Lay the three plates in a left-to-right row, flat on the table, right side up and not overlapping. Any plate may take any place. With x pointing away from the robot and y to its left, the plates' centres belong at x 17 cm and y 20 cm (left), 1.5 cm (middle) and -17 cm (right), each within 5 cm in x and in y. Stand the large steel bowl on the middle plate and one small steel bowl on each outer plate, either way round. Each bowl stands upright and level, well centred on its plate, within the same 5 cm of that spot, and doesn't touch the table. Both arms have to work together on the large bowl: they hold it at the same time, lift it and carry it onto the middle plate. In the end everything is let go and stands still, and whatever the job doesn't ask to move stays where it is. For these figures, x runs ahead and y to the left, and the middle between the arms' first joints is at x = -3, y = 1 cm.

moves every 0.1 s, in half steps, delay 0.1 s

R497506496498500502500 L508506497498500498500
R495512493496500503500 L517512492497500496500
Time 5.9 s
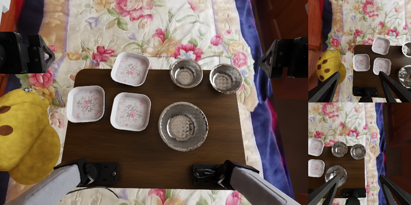C574 R571579293502589546600500496092 L430577296498587549600501502092

R486532482491500509494 L541532481491500491494
R477548473486500516494 L564546470486500486494
R467562461483498522490 L588558459484500482490
R457562456486498526493 L597558452485498478493
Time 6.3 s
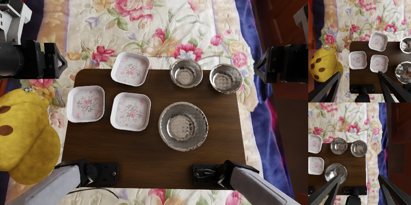C574 R570587290498593537600504497084 L440586293505591540600495498084

R454560452486498528490 L601562449483496476490
R454560454488498531494 L601564453483494474493
R455560458488498531491 L602566457483494474490
R455564458486498532493 L608566458482494471494
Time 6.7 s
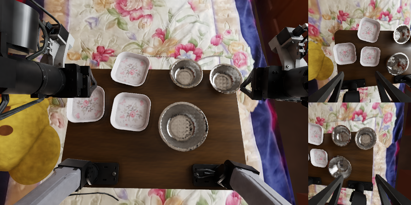C574 R564600282486596526599516497072 L456598284514595528599487497071

R453562458488496533490 L612562458482496467491
R453562460488494531493 L614562458482496465493
R451562459488492531491 L616562459483498463490
R451562459490490531494 L618562459483498463493
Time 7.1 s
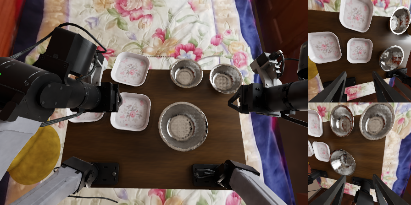C574 R558612275473595514596528495059 L472612277524596515597476496059

R453562460490490531491 L620560461481500463491
R453562460490490531493 L622562461481500463494
R456556464492490529492 L615560467480502465492
R460550469492490529495 L607560469480502467495
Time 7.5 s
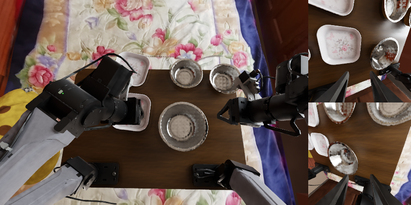C574 R553624268461592504592539496048 L488624269536593505593464496048

R468536480495492524500 L583540481485500474500
R476524487497494520500 L564524488489500476500
R481512493498496514500 L543506495494498481500
R483502494498498512500 L527502495496500487500
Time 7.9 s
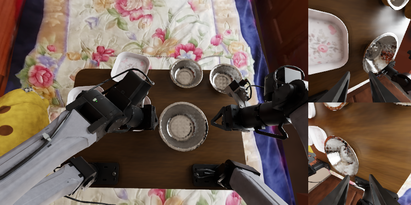C574 R551630266456590502590544498046 L497630268544590501590456498045

R485498492498498512500 L517500490495500491500
R483498490496498512500 L511500489493502493500
R483498488496500512500 L510502487493502495500
R483498488494500511500 L508502487493502495500
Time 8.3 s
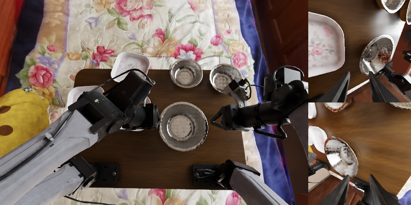C574 R550630267455589502589545499046 L499630268546589501589454498045

R485498488495500509500 L506502489494502497500
R491496491495500507500 L503502490
R493496489495500505500 L503500494
R495498489
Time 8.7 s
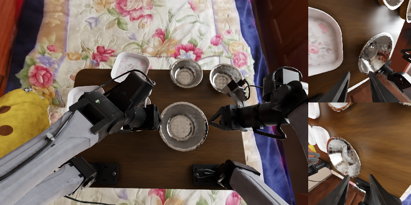C574 R549630267452588503588548499046 L499630267548588499588452499045

R497498490
R497500490
R499500492
R501500496
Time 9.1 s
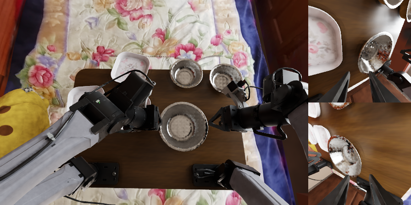C574 R549630266451587501587549498046 L500630267548588499588452499045

hold
hold
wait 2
R488522498 L508520497
R476542495 L519540494
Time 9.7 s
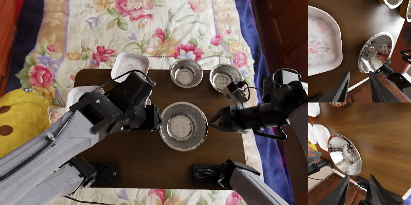C574 R548630265451587500587549497046 L500630266548588499588452499045

R466562500 L531560496
R464568515508502497500 L538566505
R474554531515504496500 L536548515506496497500
R483538538517506496500 L531532522511494495500
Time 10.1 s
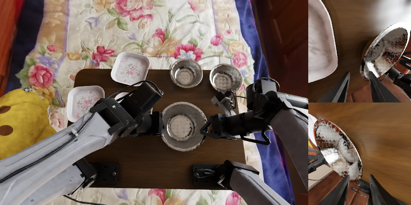C574 R542640259450587493587549497046 L504641262545589493589455499045

R493520541517508496492 L521510527513494494492
R497510536514506498492 L513502524511494495492
R498504530512504500500 L505500521508494499495
R499502526510504499500 L502502516508496501500
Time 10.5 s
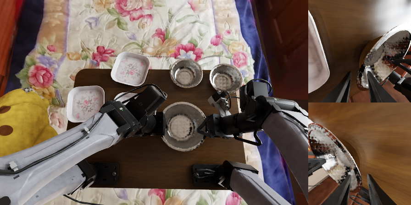C574 R542643262451587497587549497039 L506643264548588495588452499038

R497502522508502499500 L498502516508496501500
R497502520508502499500 L498502514508496501500
R498502518508502499484 L498502512506496501484
R498502512506502499484 L497500508504498501484
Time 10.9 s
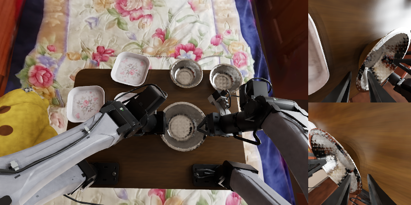C574 R542643264452587500587548497031 L506643265548588497588452499030

R499502506504500501492 L499500506502498500492
hold
hold
hold
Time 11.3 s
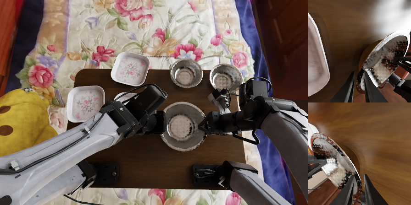C574 R541643265451587501587549497023 L507643265548588498588452499022

R500498498500500500478 L498500500500500500478
R500498498500500500478 L500500498500500500478
R504500499501498496488 L496502498500502502487
R504500499501498496488 L494502497500502502487
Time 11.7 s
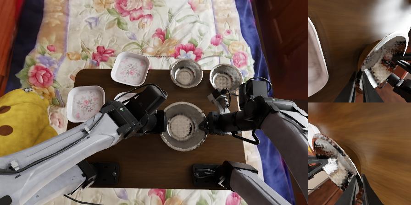C574 R541643265450587501587550496013 L507643265549587499587451499014

R504500499501498496488 L494502497500500502487
R504492499 L497494496
R504484499 L497486496
R512462502 L502464500
R519440507 L509442505
R548438518 L540438519
R571448525 L565448529
